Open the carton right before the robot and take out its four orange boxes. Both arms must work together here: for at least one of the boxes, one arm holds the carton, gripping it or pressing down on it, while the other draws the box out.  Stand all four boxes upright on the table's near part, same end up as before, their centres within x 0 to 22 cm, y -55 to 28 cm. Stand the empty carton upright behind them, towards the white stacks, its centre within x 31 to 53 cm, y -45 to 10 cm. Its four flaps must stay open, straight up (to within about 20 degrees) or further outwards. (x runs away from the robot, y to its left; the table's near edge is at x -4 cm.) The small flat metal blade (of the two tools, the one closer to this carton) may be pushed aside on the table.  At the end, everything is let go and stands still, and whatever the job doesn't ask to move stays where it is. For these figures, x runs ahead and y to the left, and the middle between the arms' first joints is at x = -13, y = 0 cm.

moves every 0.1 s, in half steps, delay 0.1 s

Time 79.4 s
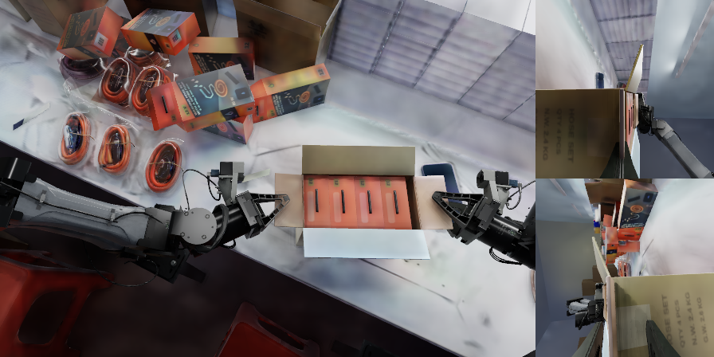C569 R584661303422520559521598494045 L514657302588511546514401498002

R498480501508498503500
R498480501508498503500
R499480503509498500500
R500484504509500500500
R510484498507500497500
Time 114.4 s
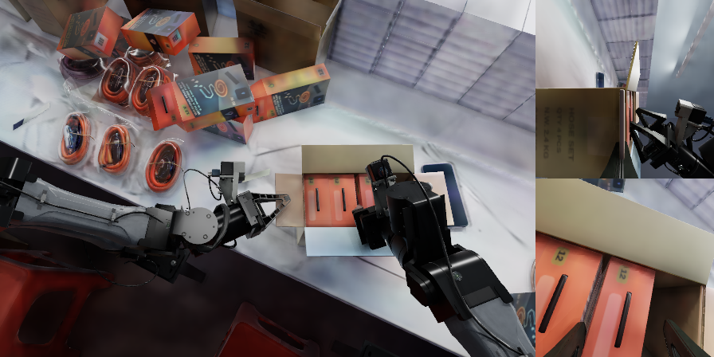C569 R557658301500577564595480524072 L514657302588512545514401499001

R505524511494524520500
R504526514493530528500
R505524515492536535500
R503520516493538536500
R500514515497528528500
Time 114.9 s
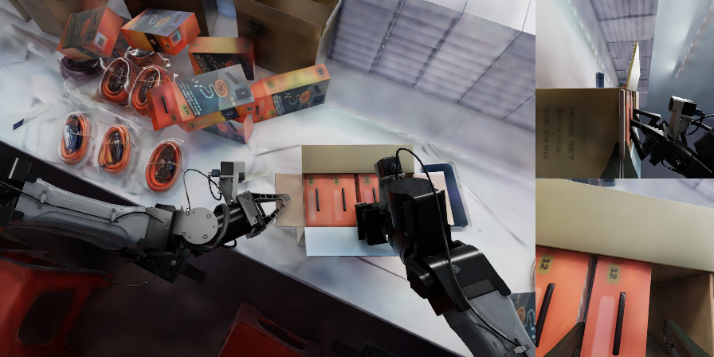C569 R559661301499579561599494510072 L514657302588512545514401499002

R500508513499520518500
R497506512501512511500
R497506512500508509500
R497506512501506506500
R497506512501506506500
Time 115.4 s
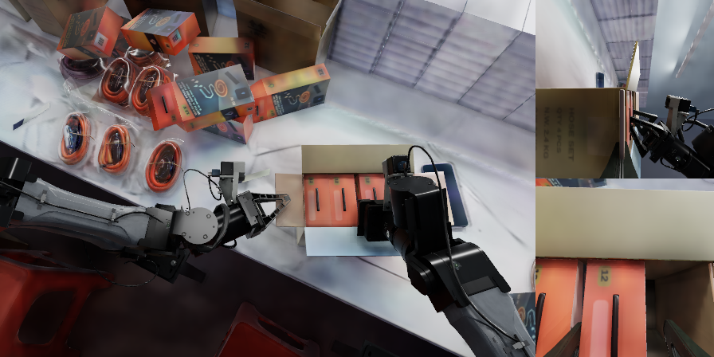C569 R559662301499580561600500503072 L514657302588512545514401499002

R496504511501504506500
R496504506
R495504504
R496502502
R496502500
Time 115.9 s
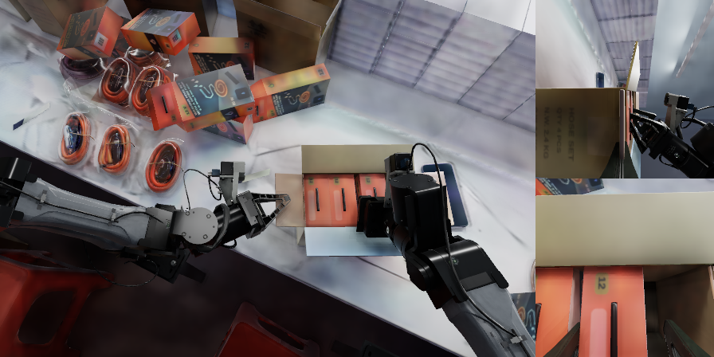C569 R559662303498579561600502500072 L514657302588512545514401499002

R496502500
hold
R497502499500498500460
R499500498500498500460
R508500498500502496460
R508500498500502496460
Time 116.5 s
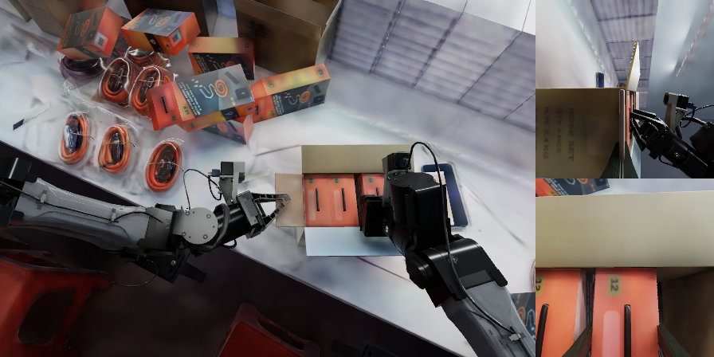C569 R558663303495579561600505502051 L514657302588512545514401499002

R508500498500502496460
R508500498
R508500498
R503470507505502496490
R501442517510502498490
R501400522514504498490
R496360526519502498490
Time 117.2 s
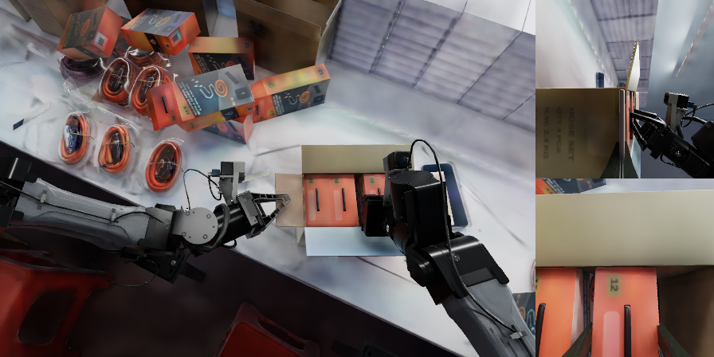C569 R559661303498581558600502500051 L514657302588512545514401499002

R495330527522502501490
R490320527524500504490
R488316527525500506490
R490358527527500505490
R489356525527500505490
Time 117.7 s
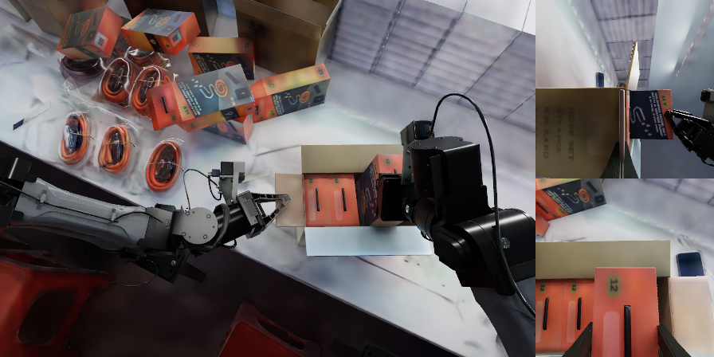C569 R559637304500581558600500500051 L514657302588512546514401499002

R495354518521502503490
R497334512522502505490
R509354500521502503490
R522380490519500502490
R518422492514500502490
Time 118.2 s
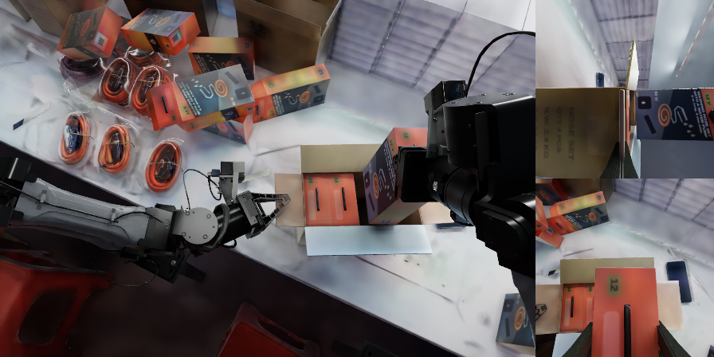C569 R559615304501581559600499500051 L514657302588512546514401499002

R511450499514498502490
R502466504512498503490
R502470504512498503490
R502468504512498503490
R503466501512498503490
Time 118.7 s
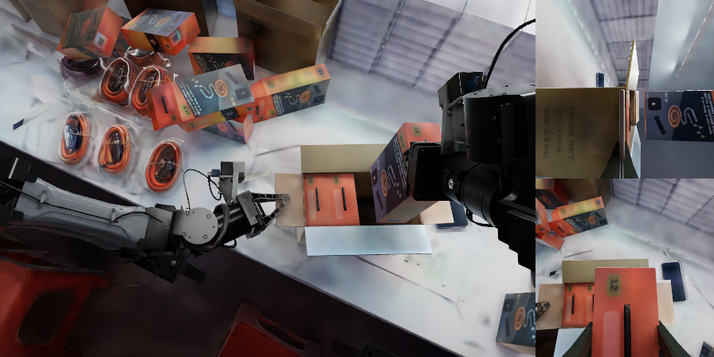C569 R561613303501581559600499500051 L514657302588512546514401499002

R500468500512498503490
R500478500508500503490
R499486498
R499488498
R499494498
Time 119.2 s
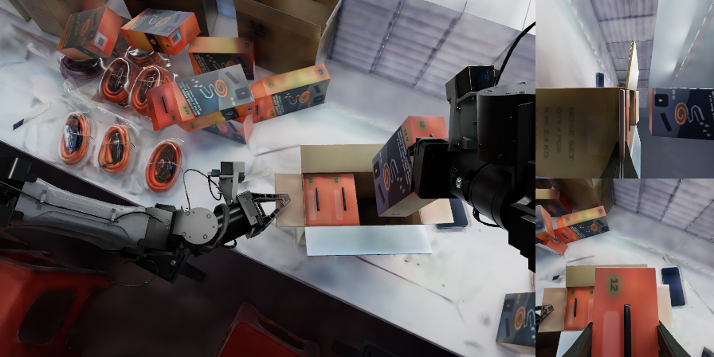C569 R561609304500578563600500500051 L514657302588512546514401499002

hold
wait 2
R523498478500504500490
R547498459500510500490
R548498456500510500490
R553498447499510498490
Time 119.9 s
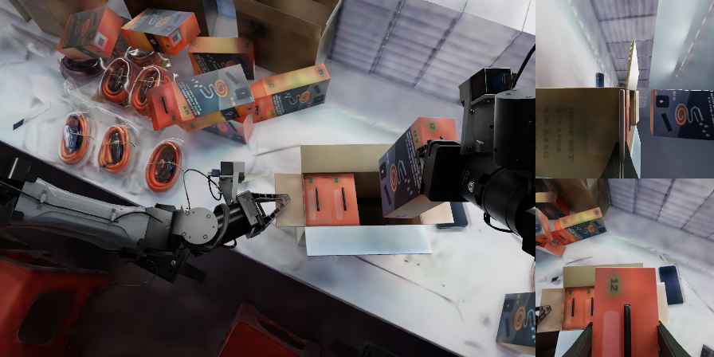C569 R566608301502577564600501495051 L514657302588512546514401499002

R554508446495510498490
R564518442490512498490
R547518454493508499490
R545516455495508498490
R550518451497508497490
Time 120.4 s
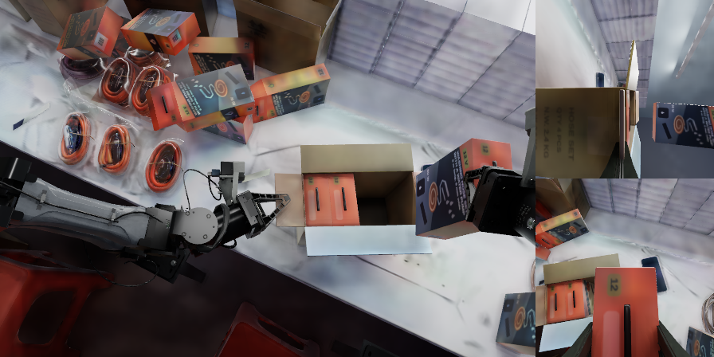C569 R578606291509576565599501485051 L514657302588512546514401499002

R558518445497512497490
R542516457497508497490
R541514459499506498490
R549522458497508499490
R554522455497510499490
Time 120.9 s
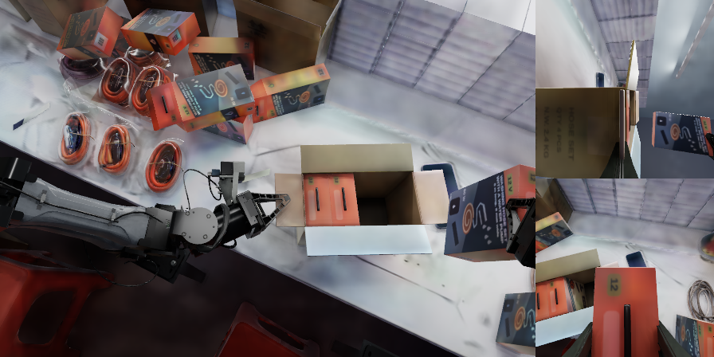C569 R591606280517574565596501473051 L514657302588512546514401499002

R555518453499508498490
R552516454502506499490
R532518470
R530518475500498500490
R536522472501498502490
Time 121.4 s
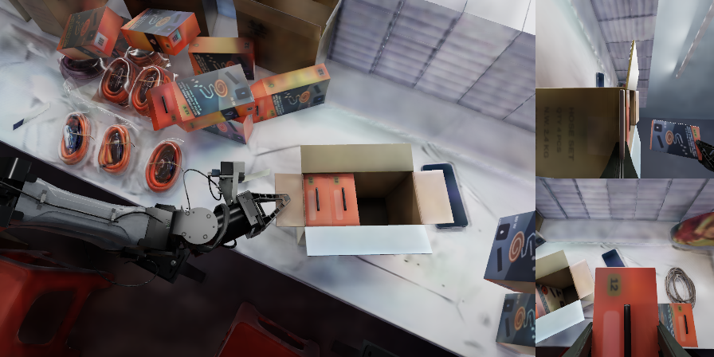C569 R604605268529571564592499460051 L514657302588512546514401499002

R547536467500502504490
R544548466500498504490
R522542485498490505490
R510558498496484506490
R505574502497484508490
